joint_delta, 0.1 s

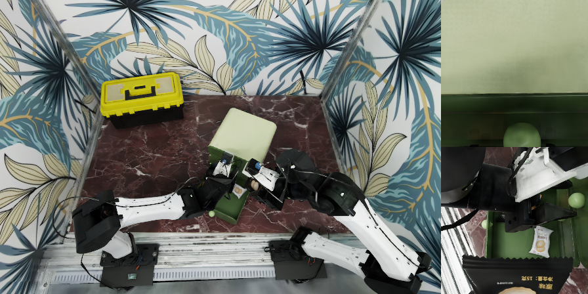R joints 45 53 75 -72 -10 -14, 138 -130 294, 30 57 -76, 89 -46 0, 42. L joints -67 91 52 13 -39 -15, 266 -56 181, 84 -40 -37, -44 -90 -3, 43. Camera -111 -10 962, 50 -2 -86, -3 -100 1

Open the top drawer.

R500510513504492497497 L502503512507513499499
